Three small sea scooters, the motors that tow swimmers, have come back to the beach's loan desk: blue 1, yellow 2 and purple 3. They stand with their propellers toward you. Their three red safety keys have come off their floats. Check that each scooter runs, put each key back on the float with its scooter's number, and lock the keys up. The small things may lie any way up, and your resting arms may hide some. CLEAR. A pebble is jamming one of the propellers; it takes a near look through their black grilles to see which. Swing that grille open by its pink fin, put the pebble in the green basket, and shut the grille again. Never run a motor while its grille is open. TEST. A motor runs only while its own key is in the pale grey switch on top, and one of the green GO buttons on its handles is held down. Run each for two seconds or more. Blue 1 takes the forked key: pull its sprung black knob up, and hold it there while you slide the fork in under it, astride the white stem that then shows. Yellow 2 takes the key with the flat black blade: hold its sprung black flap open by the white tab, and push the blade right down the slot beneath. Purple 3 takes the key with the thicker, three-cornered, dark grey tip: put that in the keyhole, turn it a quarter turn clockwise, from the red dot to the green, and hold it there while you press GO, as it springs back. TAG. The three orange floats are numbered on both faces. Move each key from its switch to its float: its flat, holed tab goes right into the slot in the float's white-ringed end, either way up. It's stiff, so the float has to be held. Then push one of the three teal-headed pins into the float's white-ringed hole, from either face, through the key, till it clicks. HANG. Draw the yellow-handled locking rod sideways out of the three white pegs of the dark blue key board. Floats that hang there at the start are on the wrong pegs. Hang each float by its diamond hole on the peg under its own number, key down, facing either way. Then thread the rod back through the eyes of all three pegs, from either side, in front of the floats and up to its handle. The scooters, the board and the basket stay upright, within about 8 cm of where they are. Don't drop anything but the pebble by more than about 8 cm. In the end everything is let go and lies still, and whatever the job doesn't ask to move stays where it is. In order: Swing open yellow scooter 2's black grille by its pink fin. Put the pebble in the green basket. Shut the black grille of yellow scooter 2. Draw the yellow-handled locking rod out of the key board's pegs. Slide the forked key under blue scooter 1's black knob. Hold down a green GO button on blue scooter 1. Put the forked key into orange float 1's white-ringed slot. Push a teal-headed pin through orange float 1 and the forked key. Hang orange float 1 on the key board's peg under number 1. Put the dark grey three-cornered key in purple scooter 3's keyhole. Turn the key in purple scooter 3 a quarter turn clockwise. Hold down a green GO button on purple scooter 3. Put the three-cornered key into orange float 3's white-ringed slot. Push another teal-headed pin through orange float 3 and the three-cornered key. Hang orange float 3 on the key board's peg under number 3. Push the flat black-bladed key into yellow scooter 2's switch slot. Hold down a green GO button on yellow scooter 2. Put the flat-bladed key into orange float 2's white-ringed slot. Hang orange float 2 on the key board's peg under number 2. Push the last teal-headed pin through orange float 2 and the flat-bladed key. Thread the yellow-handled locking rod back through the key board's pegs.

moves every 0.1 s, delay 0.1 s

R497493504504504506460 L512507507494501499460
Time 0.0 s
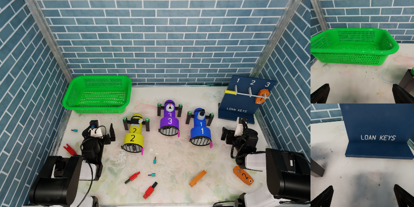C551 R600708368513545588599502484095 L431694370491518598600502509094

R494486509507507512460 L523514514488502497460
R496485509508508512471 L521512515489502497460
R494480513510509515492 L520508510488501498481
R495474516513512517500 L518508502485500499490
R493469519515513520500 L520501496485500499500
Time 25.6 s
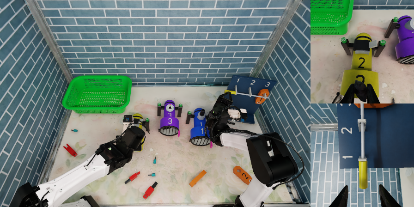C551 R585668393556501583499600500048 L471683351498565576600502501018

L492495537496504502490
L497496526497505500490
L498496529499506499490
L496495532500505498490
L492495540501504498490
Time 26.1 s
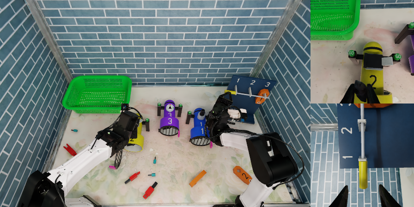C551 R585668393556501583499600500048 L465683364494569572600506503018

L497494532501504498490
L497494532502505498490
L495494534502505498490
L490495542502504498490
L494495533502505498490
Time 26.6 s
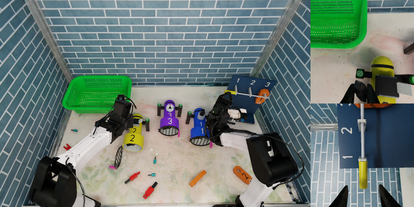C551 R585668393556501583499600500048 L459684377492570571600506505018

L495495532502505498490
L495495534503506498490
L490496542503505498490
L493497533503504498490
L495497533503505498490
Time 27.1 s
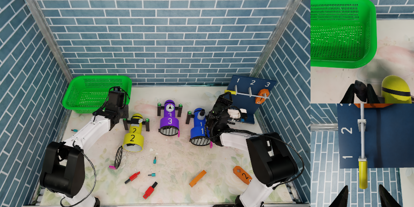C551 R585668393556501583499600500048 L452686392491570571600506507018

L496497536503505498490
L493497545503505498490
L494498535503504498490
L495501533502505498490
L496501535503506498490
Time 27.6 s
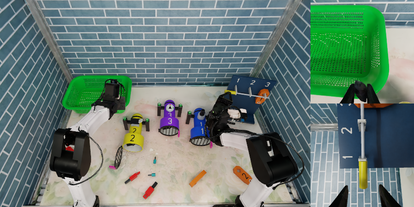C551 R585668393556501583499600500048 L448688403491569572600506506018

L494502544503505497490
L496502533502505498490
L496505532502505498490
L497506533502505498490
L494508541503505498490
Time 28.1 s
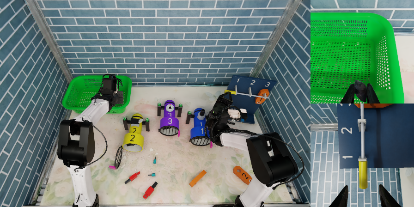C551 R585668393556501583499600500048 L444691417492568573600505506018

L495508531502505498490
L492512528502505498490
L491512530502505498490
L489513538503505498490
L492510528503504498490
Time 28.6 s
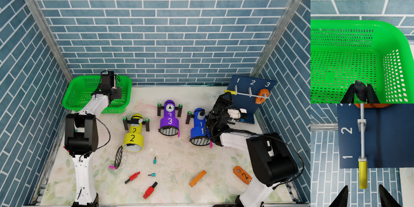C551 R585668393556501583499600500048 L439697431493567574600505506018

L492514524502504498490
L494514522502505498490
L495512527503505498490
L495512521502505499490
L498511517502504499490
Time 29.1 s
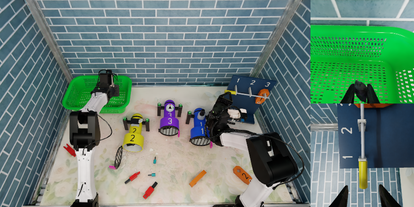C551 R585668393556501583499600500048 L435703439493566575600504506018

L501508515501504499490
L503506514501504498490
L503507512501504498490
L503509508499504498490
L503511507499504498490
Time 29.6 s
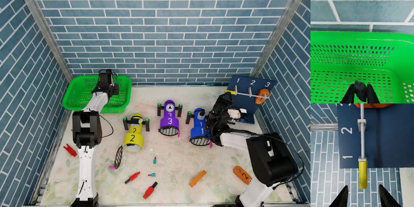C551 R585668393556501583499600500048 L434705445493564576600504506018

L502511507499504498490
L502511506499504499490
L502508505499504499490
L502506503499504499490
L502504501499504498490
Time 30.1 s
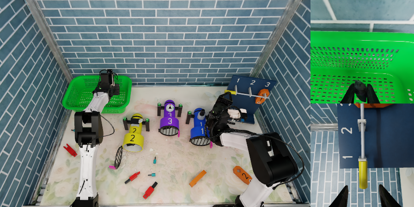C551 R585668393556501583499600500048 L434708447493564576600504506018

L502503501499504498490
L502504501499504498490
L502503501499504499490
L502504500499503499490
L502504500
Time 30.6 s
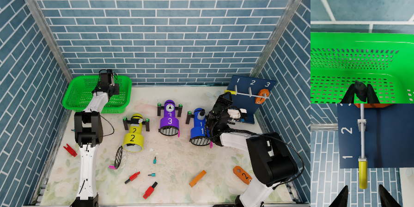C551 R585668393556501583499600500048 L433708447495564576600503504018

L503503500
hold
hold
hold
hold
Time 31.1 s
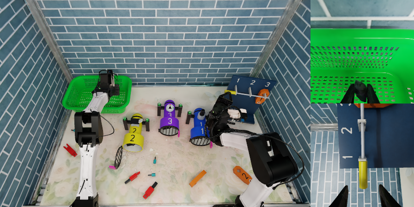C551 R585668393556501583499600500048 L434709447497565576600503502018

hold
hold
L500499500500500500529
L500499500500500500529
L500499500500500500523
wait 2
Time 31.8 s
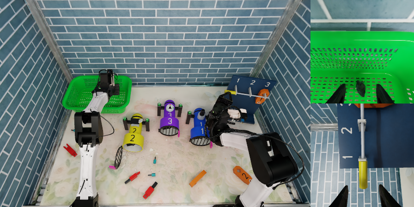C551 R585668393556501583499600500048 L434709447497565576600503502045

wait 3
L502493489
L504484480
L508473465497501500500
L512448460499502500500
L513434461501502500500
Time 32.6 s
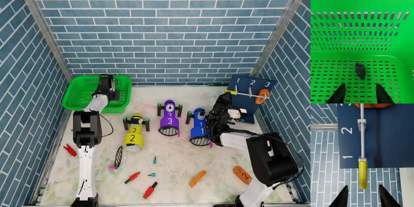C551 R585668393556501583499600500048 L434714439497572569600503502045

L515437461500503500500
L517453459497503500500
L513477466495502500500
L510488461493502501500
L509488457492502501500
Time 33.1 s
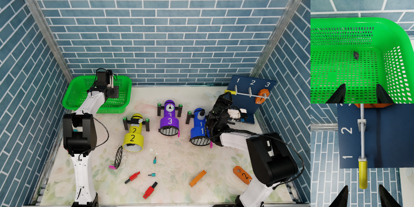C551 R585668393556501583499600500048 L438695427498573569600503499045

L510482450492502500500
L510475462496502500500
L509474462497503500500
L507480458496503500500
L507486449493503501500
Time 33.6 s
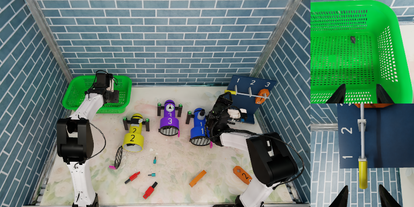C551 R585668393556501583499600500048 L440691413499578562600503497045

L507487458495502501500
L507486459495503500500
L505488455495503501500
L503491447493503501500
L504491456494502501500
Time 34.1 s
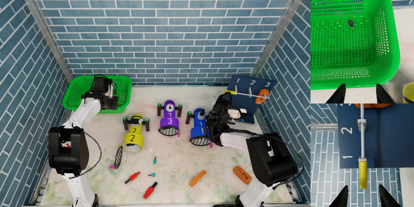C551 R585668393556501583499600500048 L441689398500583556600504494045

L504491458495502501500
L503494455494503501500
L502499446492503501500
L502496455494502501500
L502496455494503501500
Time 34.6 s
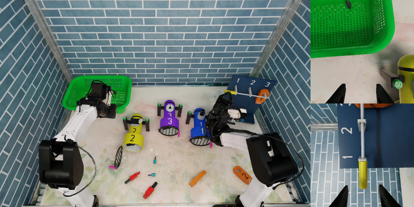C551 R585668393556501583499600500048 L441687383500587550600505492045

L503499453493503501500
L502502446491503501500
L502501455492503501500
L502501454493503501500
L503504451492503501500
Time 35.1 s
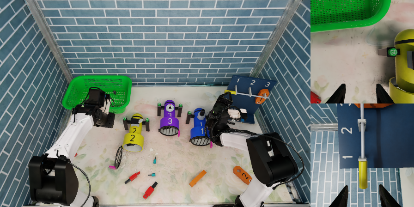C551 R585668393556501583499600500048 L441685369500590544599506489045

L503506443491503501500
L503504454492502501500
L502505455493502501500
L503508452492502501500
L503511444490502501500
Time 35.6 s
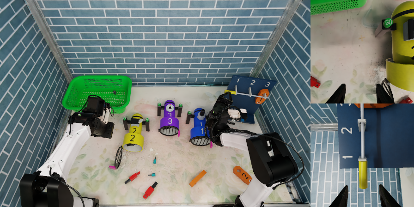C551 R585668393556501583499600500048 L442686354500593537599506486045

L502507454492502500500
L502509455493501500500
L503513455492501500500
L504515453492502500500
L503512462493501500500
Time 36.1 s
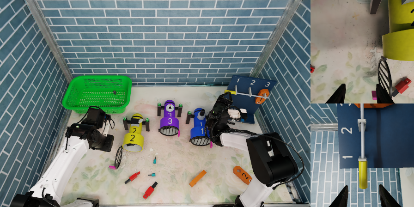C551 R585668393556501583499600500048 L443688339501595530598505482045

L502514470495500500500
L503516476495500500500
L503518478496500500500
L502513483
L501511488
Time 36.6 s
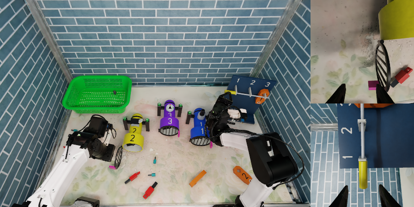C551 R585668393556501583499600500048 L444693330501597524598505479045

L501510493
L502511494500500500500
L502512494
L502511495
L501510495
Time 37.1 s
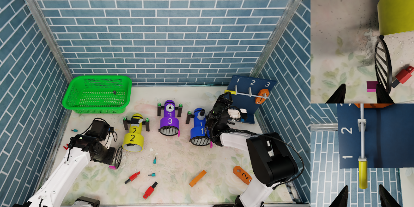C551 R585668393556501583499600500048 L445696329501597524598504478045

L501507495
L500505495
L500505495
L500505494
L500505494
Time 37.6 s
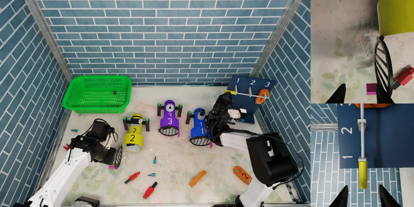C551 R585668393556501583499600500048 L445697330501597524598504478045

L500503495
L500500497
hold
hold
hold
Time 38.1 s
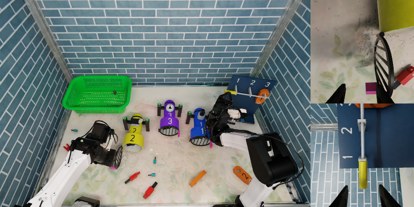C551 R585668393556501583499600500048 L445698328501597524598504479045

L510501497500506500460
L521501494500511500460
L530500493500512500476
L532499495500509500500
L532499499500502500500
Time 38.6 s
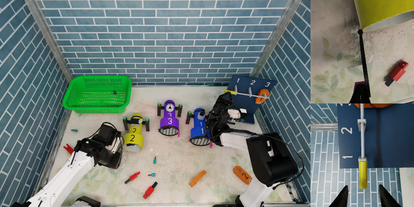C551 R585668393556501583499600500048 L452698326504597524595504468000

L532499504
L533497512501492499500
L533494519503489498500
L532493525503485498500
L530493528504482498500
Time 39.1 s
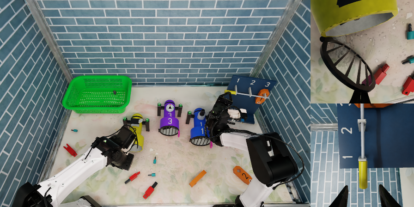C551 R585668393556501583499600500048 L465700325503598521594504467000

L526493531504483498500
L521494531504486499500
L516494528504489499500
L511495525503493499500
L507495522503496500500
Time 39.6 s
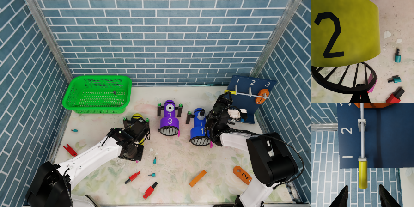C551 R585668393556501583499600500048 L473700333500598521598503483000

L505495518503497500500
L505496517503498500500
L504496517503498500500
L504496517
L503496518
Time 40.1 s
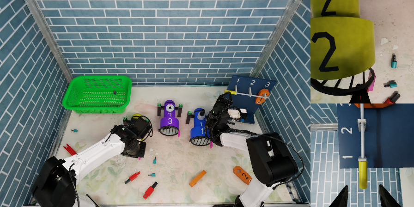C551 R585668393556501583499600500048 L476699336501598522599503484000

L502496519
L502496519
L501496517
L501497514
L500497512
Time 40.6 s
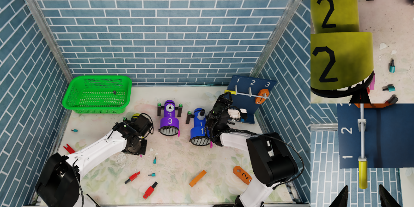C551 R585668393556501583499600500048 L477699338501598522599503485000

L500497511
L500497511
L500497511
L500497510
L500498506
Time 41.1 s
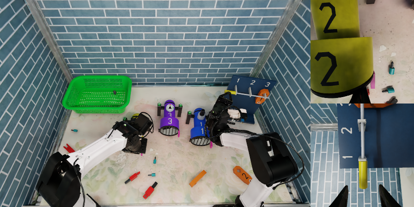C551 R585668393556501583499600500048 L477699340501597523599503486000

L499499504
L499499504
L500499504
L500498504
L500499503
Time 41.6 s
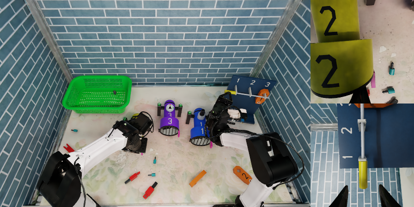C551 R585668393556501583499600500048 L477699340500597523599503485000

L500499503
L500499503
L500499503
L500499503
L500499503
L500499503
L500499503
L500499503
L500499503
R504500505 L501500501501500500500
R508500510500499500500 L502501498500500499500
R508500510 L502501498
R509499512 L502501498
R508498513501498500500 L502501498
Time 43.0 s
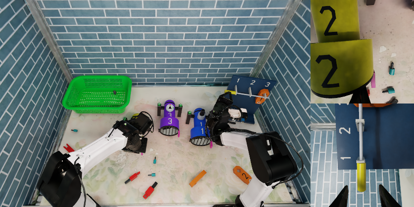C551 R586669394556501583499600499048 L477699340500597522599503485000

R507497513 L502501498
R505497511 L502501498
R504496510 L502501498
R505496511 L502501498
R507497512 L502501499
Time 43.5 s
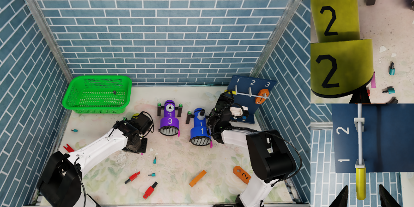C551 R588669397554501584499600499048 L477699340500597523599504485000

R507498512 L502500499
R505498509 L502501498
R503497506 L502501498
R503497504 L502500498
R503497504 L502500498
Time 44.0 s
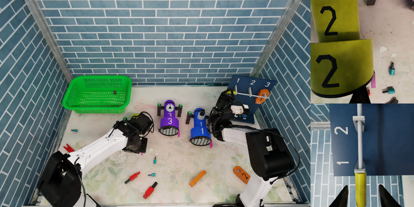C551 R589669399554501584499600500048 L477699340500597523599504485000

R503497504 L502501498
R503497504 L502501498
R503498503 L502500499
R501500502 L502501498
L502501498
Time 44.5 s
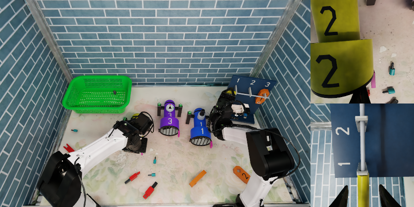C551 R590668400554500584499600500048 L477699340500597523599504485000

L502501498
L502501498
L502501498
L502501498
R500499500501500500460 L502497496500501499540
R500500500501500500460 L503493493500501499540
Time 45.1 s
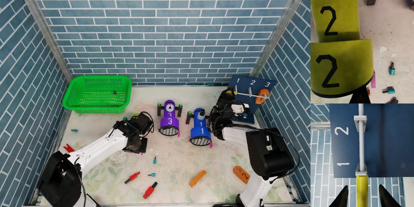C551 R590669400554501584499600500038 L477699340500597523599503485007

R500500500501500500473 L500490492500501500540
R500502499499500500486 L495488491499499500517
R500501499500500500486 L491486490499499501510
R500501499500500500486 L488487488498498501500
R493501500 L484489486497497501500
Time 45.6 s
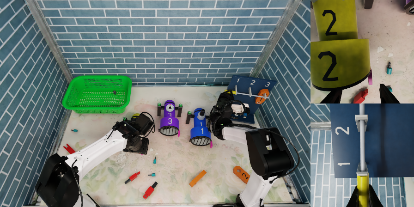C551 R590668400554500584499600501015 L478697340501597526599503486055

R486500501 L481491483496496501500
R475500504 L476496482495495502500
R465500507 L472502480494495502500
R459500508 L469508477492494503500
R460500507 L469511474492494503500
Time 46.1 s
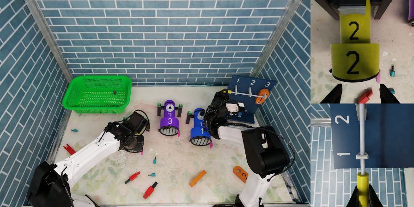C551 R583668402554499584499600501015 L472692342499594533600503493055

R461501507 L470512475492493503500
R461501507 L470512475493493502500
R460501507 L470513477493492502500
R460501507498501501490 L471513478493492502500
R460501507 L473514480494493502500
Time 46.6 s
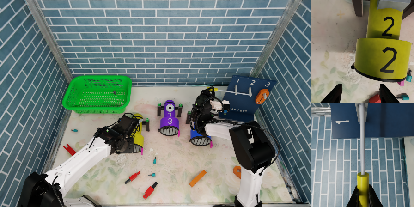C551 R565668406555499584499600502015 L460694340492593535600506506055

R460501507 L474514480494493502500
R460502506 L474514480494493501500
R460503505 L475514481494492501500
R465507499496502501490 L476514482495493501500
R470511493493504501490 L477515483495493501500
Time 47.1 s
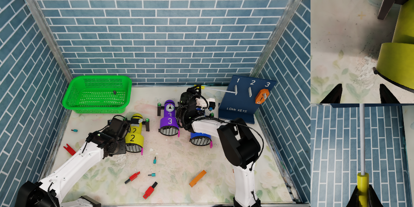C551 R551668409554500584498600501015 L451697341486591538598508517055

R483513484489507501490 L478515483495493501500
R494514479487509500490 L479514484495493501500
R511513478483509497490 L479514485495493500500
R524506478481508496490 L479515485495493500500
R536496479480505496490 L479515485495493500500
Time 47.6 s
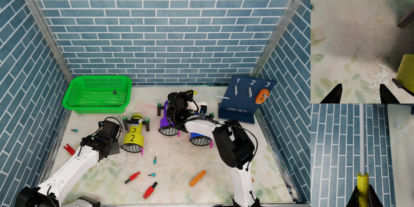C551 R544676405558513581499599485016 L441699342478589541595510530055

R543487480479503497490 L481515486495494500500
R549490481477500498490 L481515486496494499500
R549498479474498499490 L482515487496495499500
R531502482480497500490 L489513486495497499500
R526508477479495501490 L490513487495498499500
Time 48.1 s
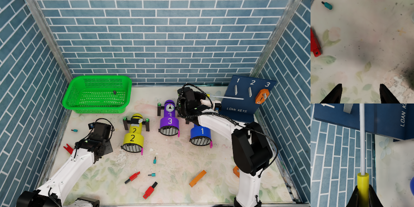C551 R561675400560532573501591459015 L432702343471586542590509542056

R526513472478493502490 L488513487495497499500
R520509475482494502490 L491514485493498498500
R521509469482494503490 L491514486494498498500
R519512466481494503490 L490514487494498498500
R516513467483494502490 L492515486493499498500
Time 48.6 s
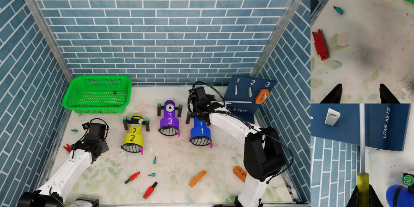C551 R569679393554551567501580440016 L426702345467584543586508550056

R513514463482494501490 L492515486493499498500
R511517460482494501490 L493516487494499498500
R510518458482494500490 L492518486493498498500
R510520456482495499490 L491518486493498497500
R510520456482495498490 L491518487493498497500
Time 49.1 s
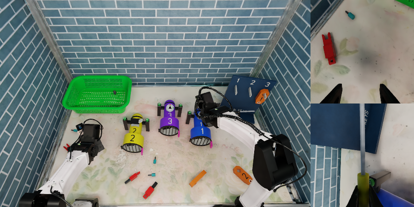C551 R573687380547567558503565424016 L419703346462581544582508557056

R509521456482495497490 L492518487493498497500
R512522456480495496490 L492520487493499497500
R515523456479496495490 L491520488494498497500
R516519462482497494490 L493519488494499497500
R521521465479496494490 L492519489494498497500
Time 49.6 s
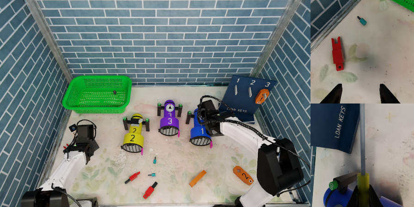C551 R575697367545578544508546411016 L412704346457579543577506564056

R525522467477495495490 L489519490495498497500
R530524471474494498490 L486520490495496497500
R532529472472493500490 L485520490495496496500
R530530477472491503490 L487519491496497496500
R526527481475491506490 L489519492496497496500
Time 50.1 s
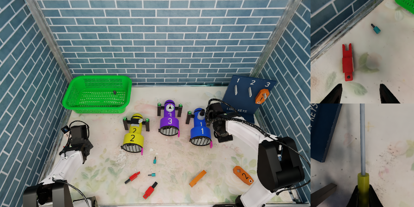C551 R585705360543587525512522403015 L403706347451577541569505572056

R518518486481491506490 L496519492496500496500
R510514491487493505490 L498519492496500496500
R504511494492494503490 L498519491496500496500
R503511495494495502490 L497519491495499495500
R503508496496497501490 L501518491494501495500
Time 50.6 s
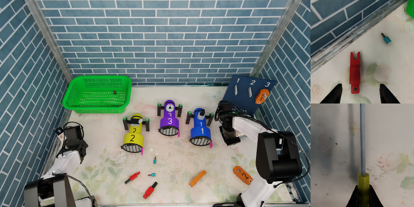C551 R592713356535593510517505402016 L396707348447574541563503577056

R503508495496498500490 L503518490494501495500
R503510494496499499490 L504517491495502495500
R503511493497499499490 L503518490495501495500
R503512492497500499490 L503520489494501494500
R503512491497500498490 L503520490494501494500
